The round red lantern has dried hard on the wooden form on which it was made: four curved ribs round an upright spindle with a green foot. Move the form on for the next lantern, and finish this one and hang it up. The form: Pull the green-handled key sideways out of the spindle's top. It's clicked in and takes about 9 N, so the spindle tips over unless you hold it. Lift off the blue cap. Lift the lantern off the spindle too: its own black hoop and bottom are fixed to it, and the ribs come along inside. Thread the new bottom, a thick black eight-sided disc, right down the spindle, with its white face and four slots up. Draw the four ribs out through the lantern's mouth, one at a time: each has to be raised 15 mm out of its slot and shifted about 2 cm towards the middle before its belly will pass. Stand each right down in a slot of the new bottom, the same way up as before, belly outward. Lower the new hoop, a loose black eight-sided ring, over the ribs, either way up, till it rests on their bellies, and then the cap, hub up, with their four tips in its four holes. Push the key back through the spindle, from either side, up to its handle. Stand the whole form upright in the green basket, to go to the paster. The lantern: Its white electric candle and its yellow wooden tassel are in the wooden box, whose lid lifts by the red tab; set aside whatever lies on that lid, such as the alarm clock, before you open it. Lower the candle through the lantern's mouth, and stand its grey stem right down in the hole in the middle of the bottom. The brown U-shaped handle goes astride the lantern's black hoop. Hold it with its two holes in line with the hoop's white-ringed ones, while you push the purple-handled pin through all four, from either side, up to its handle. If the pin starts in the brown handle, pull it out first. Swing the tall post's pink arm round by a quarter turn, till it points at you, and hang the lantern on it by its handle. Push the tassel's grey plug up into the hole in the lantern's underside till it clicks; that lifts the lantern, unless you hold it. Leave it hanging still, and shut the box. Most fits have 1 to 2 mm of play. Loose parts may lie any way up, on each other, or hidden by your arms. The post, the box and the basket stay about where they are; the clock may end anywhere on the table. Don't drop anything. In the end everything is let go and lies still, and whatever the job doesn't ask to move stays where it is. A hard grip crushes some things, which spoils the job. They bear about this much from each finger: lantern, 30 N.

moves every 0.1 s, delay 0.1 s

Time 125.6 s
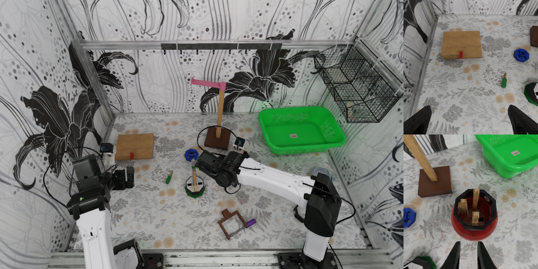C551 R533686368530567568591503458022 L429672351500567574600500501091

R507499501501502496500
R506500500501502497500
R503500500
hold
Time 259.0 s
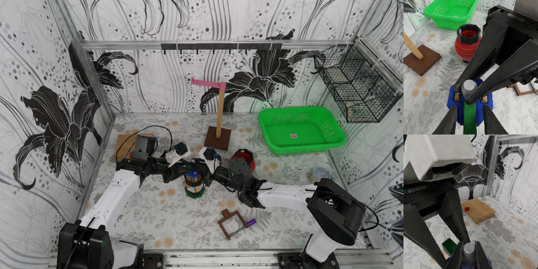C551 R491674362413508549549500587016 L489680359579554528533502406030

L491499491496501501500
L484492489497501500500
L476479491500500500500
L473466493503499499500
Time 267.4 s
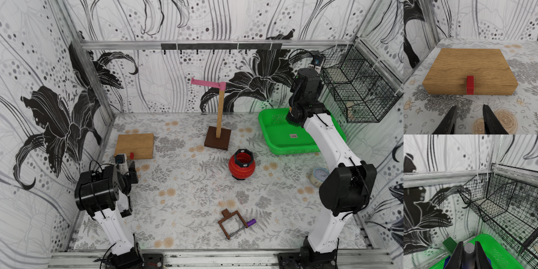C551 R607633429556513582583496444016 L419715386494527596600500506030

R497528513510501501490
R497527512510501501490
R497529511510501501490
R497534510510501501490
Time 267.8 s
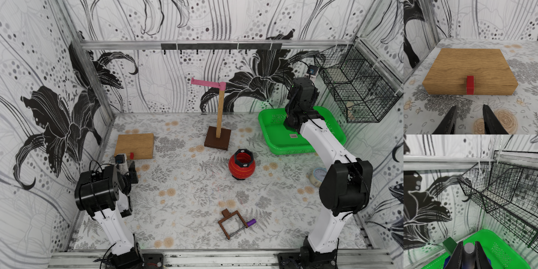C551 R607643430556513582583496444016 L419715386494527596600500506030

R497539510509501500490
R498543510509501500490
R498544510508501500490
R498533509508501501490
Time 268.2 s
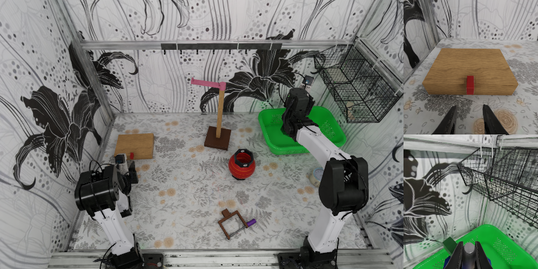C551 R608654430556513582583496444016 L419715386494527596600500506030

R497528508508501501490
R497524506509501501490
R498518505510501501490
R498520505509501500490
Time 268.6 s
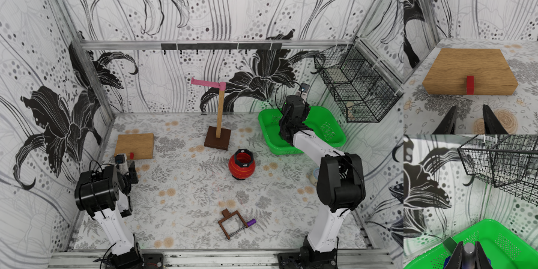C551 R607662431556513582583496444016 L419715386494527596600500506030

R499522505507501500490
R498519505507501500490
R498520504506501500490
R498519504506501500490
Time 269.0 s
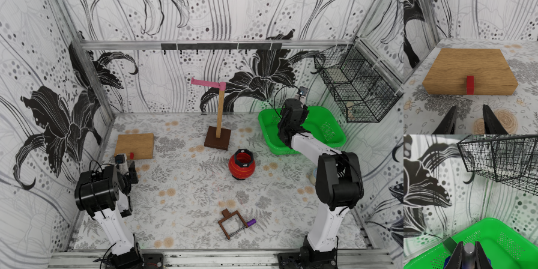C551 R607666431556512582583497444016 L419715386494527596600500506030

R498519503506501500490
R498520503506501500490
R498520503505501500490
R498521503505501500490
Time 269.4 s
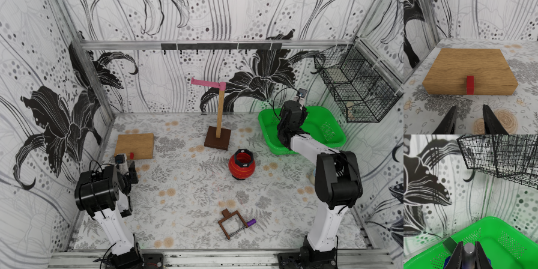C551 R607668431556512582583497444016 L419715386494527596600500506030

R499519502505501500490
R499517502505501500490
R498514502505501500490
R498512502505501500490
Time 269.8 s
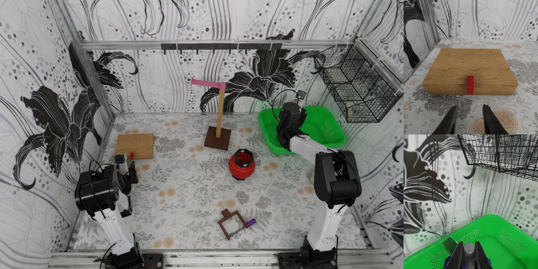C551 R607670431556512582583497444016 L419715386494527596600500506030

R498512502505501500490
R499511502505501500490
R498509502505500500490
R498503501506500500490
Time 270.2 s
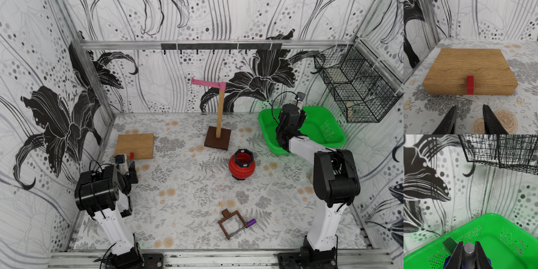C551 R608673432557512581582497443016 L419715386494527596600500506030

R497496501506500500490
R497496502504500500490
R497496502
R498496501
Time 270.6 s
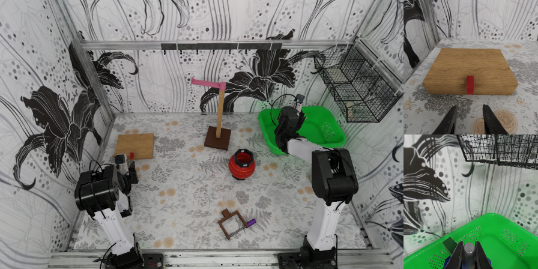C551 R608674432558509581582499442016 L419715386494527596600500506030

R499496501
R499496500
R499496500
R500496500
R500496500
R500497500501499500517 L499503509
R499497500501499500517 L498505518
R500497500501500500514 L497507527
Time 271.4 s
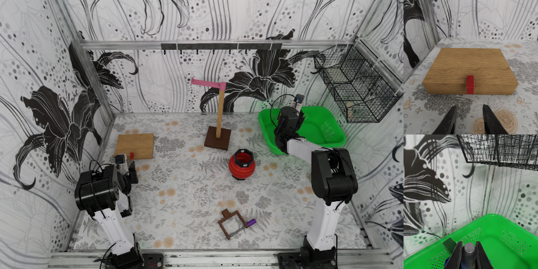C551 R607671432557506582582502442024 L419716386494528596600500506030

R500515499492500499500 L498506532
R495529493486500499500 L498506528
R490534487484500498500 L499507523
R485532480484500498500 L499506514
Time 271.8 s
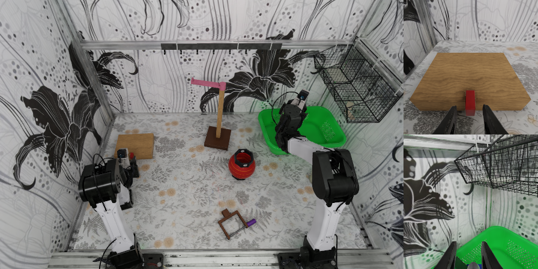C551 R606664431557498582582509443031 L419718396495526596600501505030

R485530477485500499500 L499505508
R489528479486500499500 L499504504
R494530483486501498500 L499503503
R496533486485501498500 L499503503
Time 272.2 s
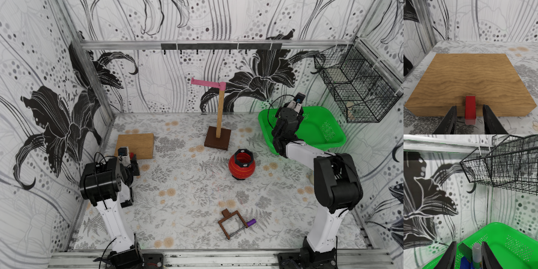C551 R601662426556498583583509444031 L419718397494526596600501505030

R496534489485501498500 L500503503
R495532490485501498500 L500502503
R496531490486501498500 L500502502
R496531489485501498500
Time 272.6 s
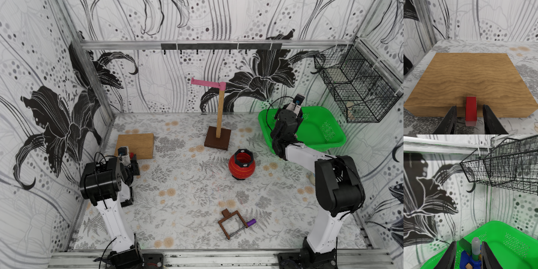C551 R599661423556498583583509444031 L418719397494527596600501506030

R496533489485501498500
R497533491485500498500
R499534494485500498500
R501536496485501498500
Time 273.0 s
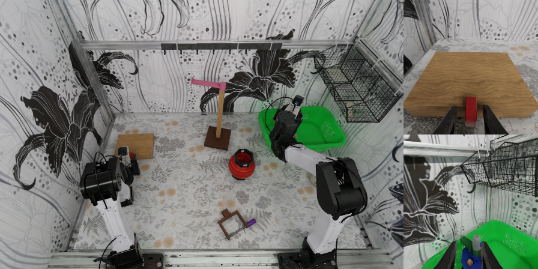C551 R598661421556498583583509444031 L418719397494528596600501506030

R501536497485501498500
R501537497485501498500
R501536497485500498500
R501534498485500498500
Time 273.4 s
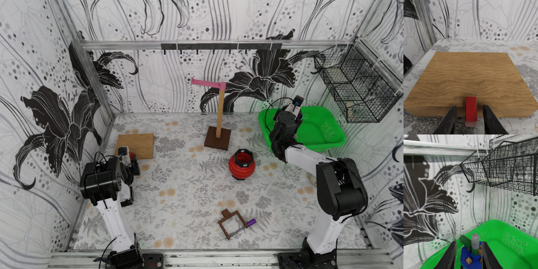C551 R598662420557499582582508444031 L418719397494528596600501506030

R500527499488500498500
R500519499491500498500
R500514500493500498500
R500510500495500499500
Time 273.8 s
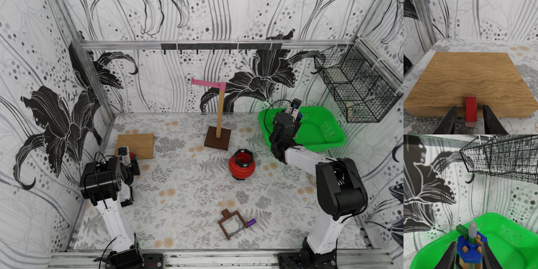C551 R598668420557506582582502443031 L418719397494528596600501506030

R500506500497500499500
R500503501
hold
hold
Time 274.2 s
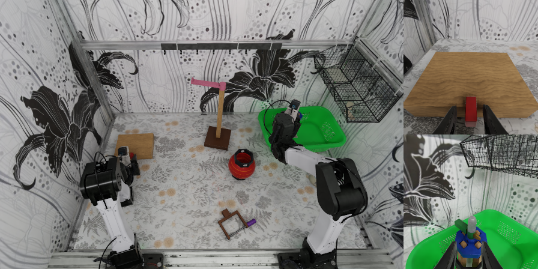C551 R598669420557508582582500443031 L418719397494528596600501506030

hold
L500499501500500500495
L500499500500500500495
L500499500500500500495
L500500500500500500495
L500500500500500500495
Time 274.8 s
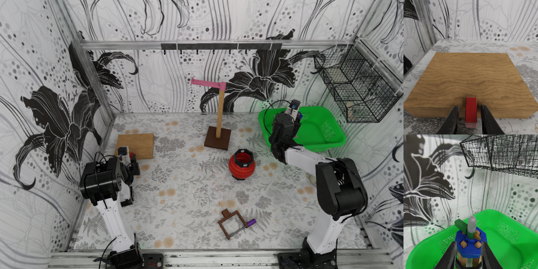C551 R598669420557508582582500443031 L418719398494527596600501506024

L500500500500500500495
L500500500500500500495
L500500500500500500495
L500500500500500500495
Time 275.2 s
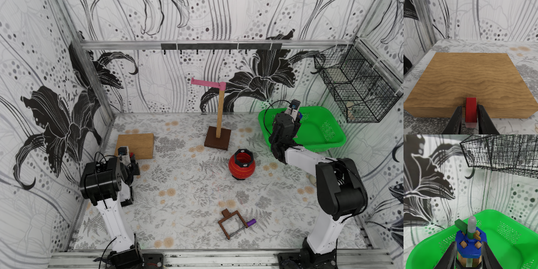C551 R598669420557508582582500443031 L418719398494527596600501506016

L500500500500500500495
L500500500500500500495
L499500500500500500495
L499500500500500500495
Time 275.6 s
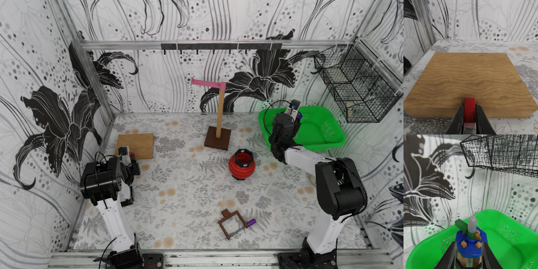C551 R598670420557508582582500443031 L419719398494527596600500506012

L500500500500500500495
L500500500500500500509
hold
L500497498495500499500
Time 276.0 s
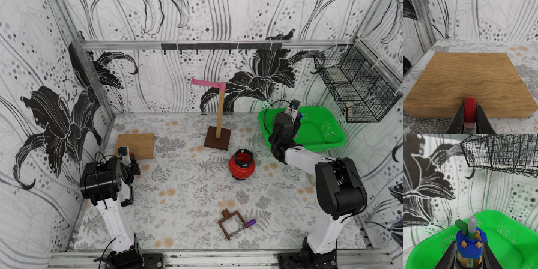C551 R598670420557508582582500443031 L419719398494527596600500506012

L501495495489500498500
L501483497487500498500
L501474498487500499500
L501468504489500499500
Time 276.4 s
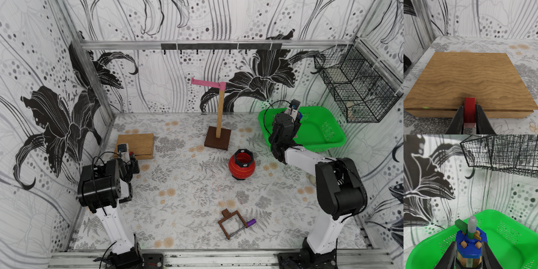C551 R598670420557508582582500443031 L419716397495535593600500506012

L500463509492500499500
L499462515493499500500
L499458520495499500500
L499456524496499500500
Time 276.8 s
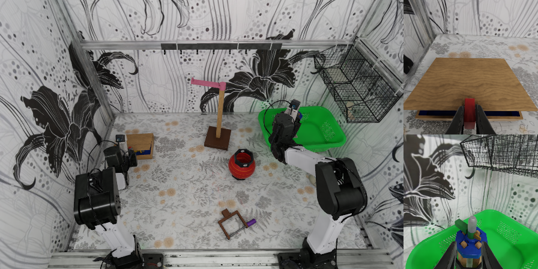C551 R598670420557508582582500443031 L418707401495547588600499506012

L499456526497500500500
L499459527496500500500
L499463528496500500500
L499470530495500500500
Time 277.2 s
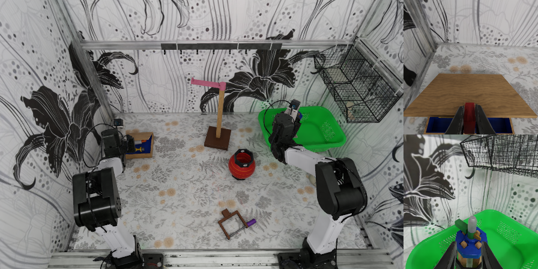C551 R598670420557508582582500443031 L417696410495550587600500506012

L499477531494500500500
L499482533493500500500
L499486533493500500500
L499491534493499500500
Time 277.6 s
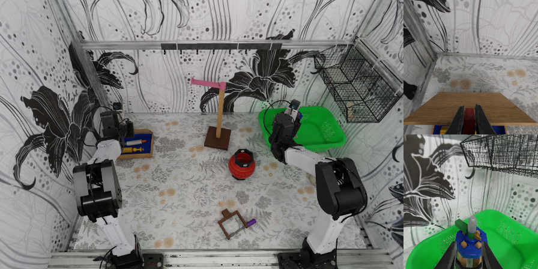C551 R598669420557508582582500443031 L417686423496554584600500505012

L499495533492499500500
L500499521494499500500
L500503518494500500500
L500505517494500500500
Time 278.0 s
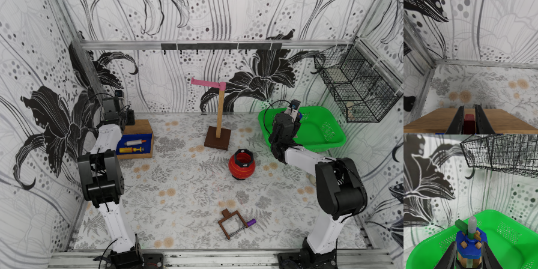C551 R598669420557507582582500443031 L416684432496558581600500505012

L500504519494500500500
L500506517495500500500
L500507512495500500500
L500507511495500500500
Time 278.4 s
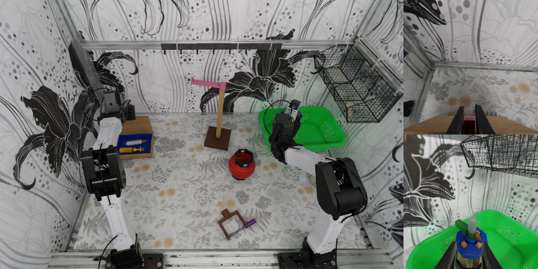C551 R598669420557507582582500443031 L416684438496561580600500505012

L500507508496500500500
L500507506497500500500
L500506506
L500506508
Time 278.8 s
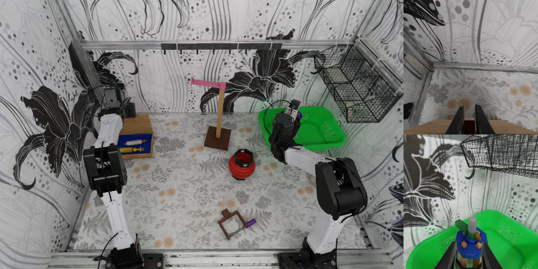C551 R598669420557507582582500443031 L416684441496562578600499505012

L500505510
L500505509
L500505506
L500504503
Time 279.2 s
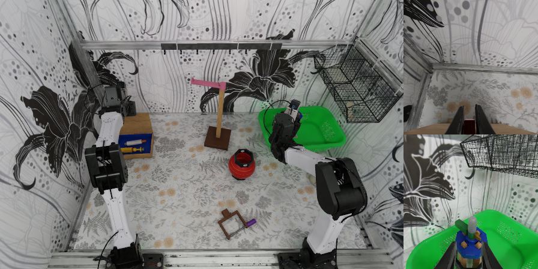C551 R598669420557507582582500443031 L415685444496563578600499505012

L500504502
L500504502
L500504501
L500503500
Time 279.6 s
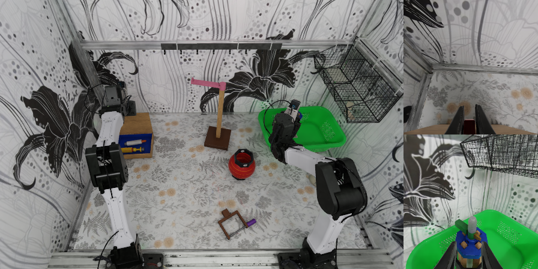C551 R598669420557507582582500443031 L415685444496563578600499505012

L500503500
L500503500
L500503500
L500503500
L500503500
L500503500
L501503499
L501503499
L500502499
L500501499
L500499499
L501499499500500501520
L500499499500500501520
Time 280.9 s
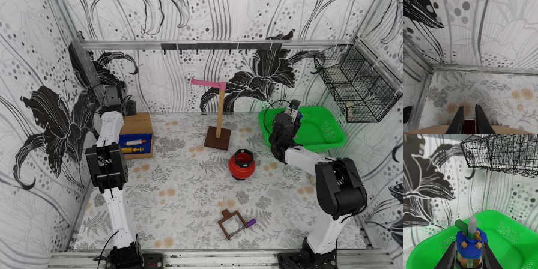C551 R598669420557507582582500443031 L415685444496563578600500505016

L501497499500500500512
L501495499
L501494499
L501493499
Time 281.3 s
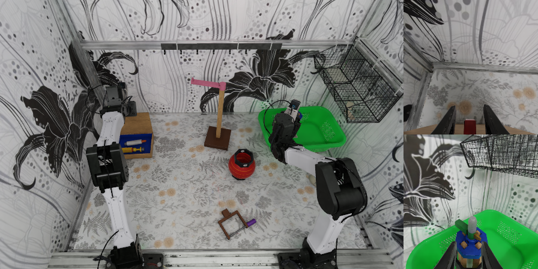C551 R598669420557507582582500443031 L415686444495564577600500506032

L501486498503501500500
L502479497504501501500
L502472492503501501500
L501465488503501501500
L501457477501502501500
L501447468500503502500
L502452468498508507500
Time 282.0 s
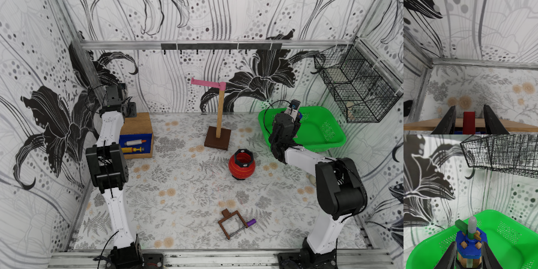C551 R598669420557507582582500443031 L416684440496568574600501505032

L505464471495514511500
L504484478493518514500
L504500482490520515500
L505509484489521515500
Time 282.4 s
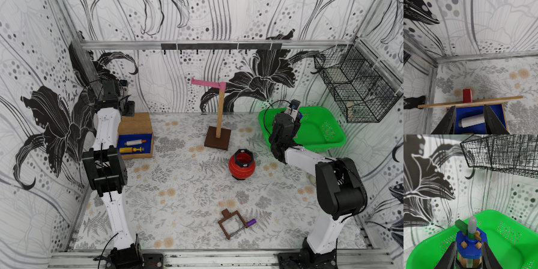C551 R598669420557507582582500443031 L417679435497571570599511493032

L506513487488522515500
L506520489487522515500
L506526488486522515500
L504527487485521515500
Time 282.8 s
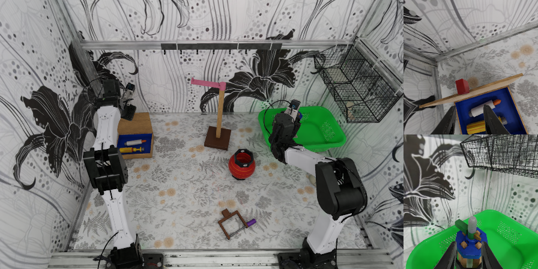C551 R598669420557507582582500443031 L418683432498578562593524472032

L503524487486521515500
L503521489487521516500
L504521488486521516500
L504522488486520516500
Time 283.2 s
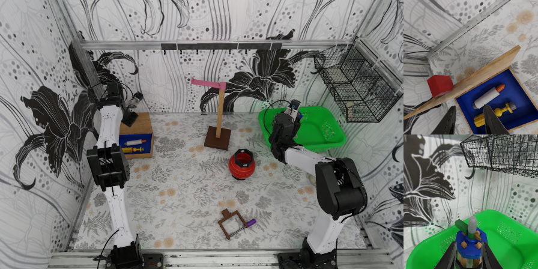C551 R598669420557507582582500443031 L419691429498586551581531451032

L503523487486520516500
L503524486485520516500
L502523487486520516500
L501521489486519516500
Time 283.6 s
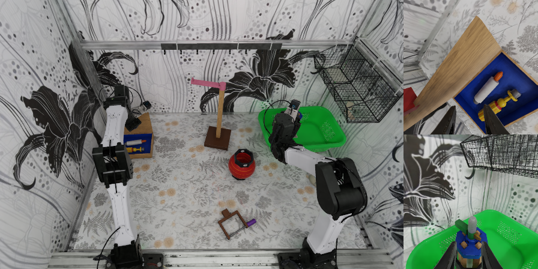C551 R598669420557507582582500443031 L420698427493591540564535432032

L501522488486519516500
L501522489486519515500
L501521488487518514500
L500515490490514511500
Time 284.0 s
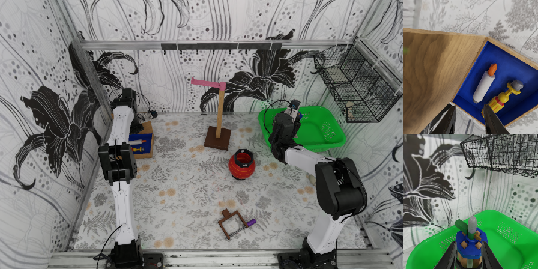C551 R598669420557507582582500443031 L421706425486594530544534417032

L500512491491512509500
L499513490491510508500
L499516490490509507500
L500516490491508507500
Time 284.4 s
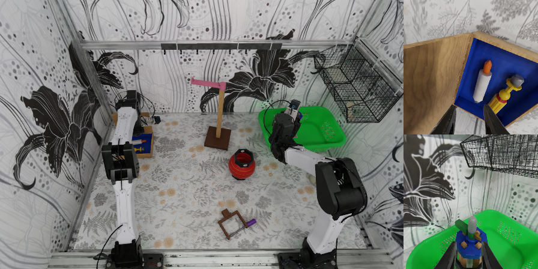C551 R598669420557507582582500443031 L421709424480594526529531409032

L501512491492505505500
L501510491493505504500
L502510491494504503500
L502511492494504503500
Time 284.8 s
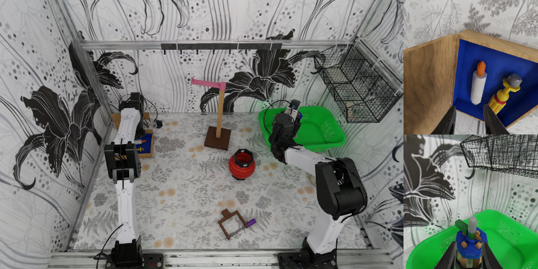C551 R598669420557507582582500443031 L422712423476594523522528407032

L501510492494503502500
L501506494496502501500
L500506494496501500500
L500504494497500500500
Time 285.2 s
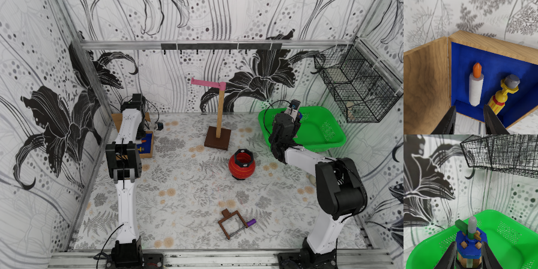C551 R598669420557507582582500443031 L422713423475594522519527405032

L500504494497500500500
L500504494497500500500
L500504494497500500500
L500504495
L500504496
L500503497
L500502498
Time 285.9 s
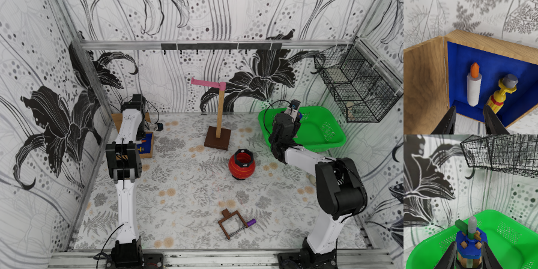C551 R598669420557507582582500443031 L422714422475595520519525405032

hold
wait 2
L496506503
L493514505
L492520506
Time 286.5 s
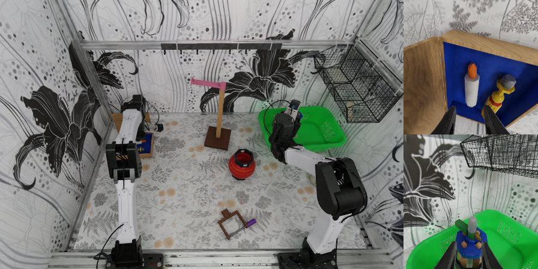C551 R598669420557507582582500443031 L422714421475595519519524405032

L493522506
L493519507
L493513508503500500500
L493506508504500500500
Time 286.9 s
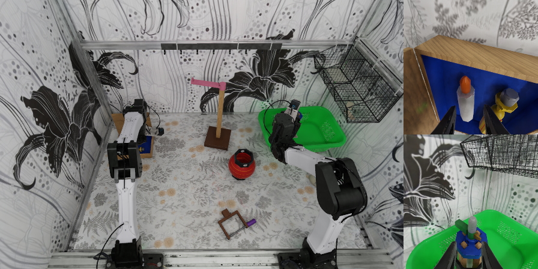C551 R598669420557507582582500443031 L422721421475595517518521404032

L493505507503499500500
L493504507503499500500
L492505507503499500500
L492507506
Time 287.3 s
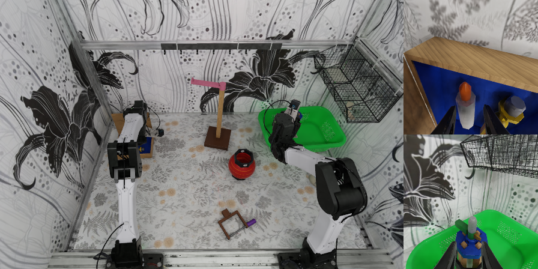C551 R598669420557507582582500443031 L421724422475595518517522404032

L492508505
L493507504
L494503505
L495501504
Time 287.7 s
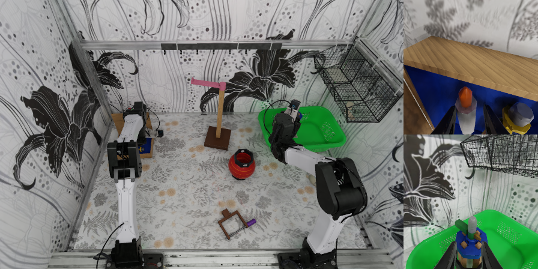C551 R598669420557507582582500443031 L421726422475595518517523404032

L495501504
L495500504
L495501503
L495500503
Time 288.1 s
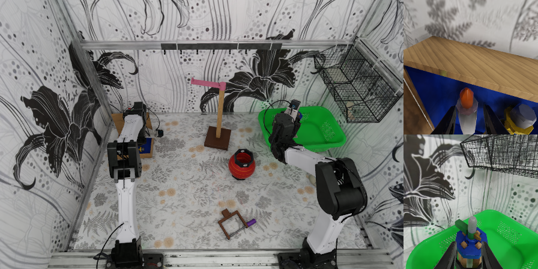C551 R598669420557507582582500443031 L420726423475595518517523404032

L497500502
hold
hold
hold
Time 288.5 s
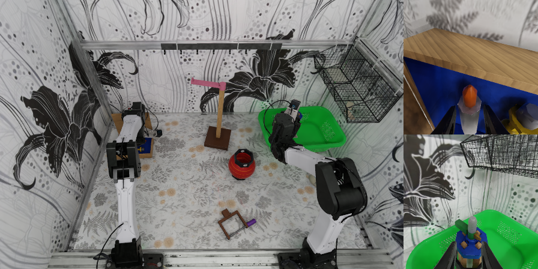C551 R598669420557507582582500443031 L419726423475595519518524405032

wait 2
L501500500500500500495
L501500500500500500495
L501500500500500500490
L501500500500500500490
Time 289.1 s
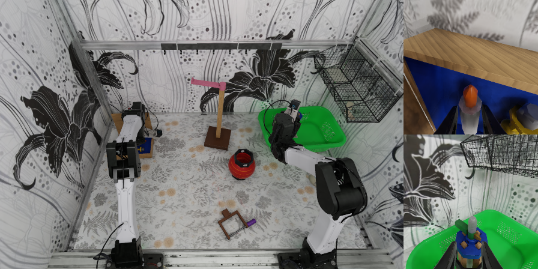C551 R598669420557507582582500443031 L419726423475595519518524405024

L501500500499500500490
L501500500499500500490
L500499500500500500495
L500499500500500500495
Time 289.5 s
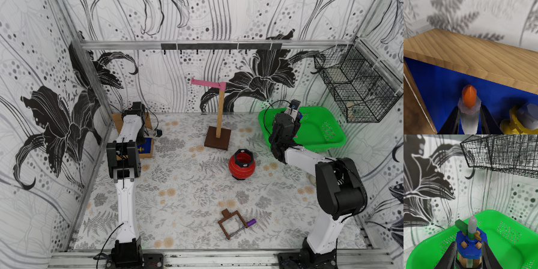C551 R598669420557507582582500443031 L419726423475595519518524405023

L501491497498500499495
L503482493497500499505
L505471494
L507462494499501498500
